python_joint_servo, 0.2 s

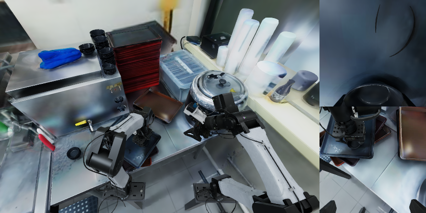R joints 16 63 75 -69 -30 -37, 219 -80 293, 32 62 -72, 89 -46 -1, 86. L joints -18 91 58 -57 0 -78, 248 150 69, -1 0 -100, 87 -50 -1, 61. Camera -122 64 829, 65 -1 -76, 1 -100 2
right.servo_j([0.277, 1.107, 1.317, -1.197, -0.528, -0.649])
right.gripper.move(0.086)
left.servo_j([-0.311, 1.585, 1.009, -1.003, 0.008, -1.362])
left.gripper.move(0.061)

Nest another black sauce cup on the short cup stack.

right.gripper.move(0.087)
left.servo_j([-0.314, 1.608, 1.019, -0.999, 0.002, -1.363])
left.gripper.move(0.050)
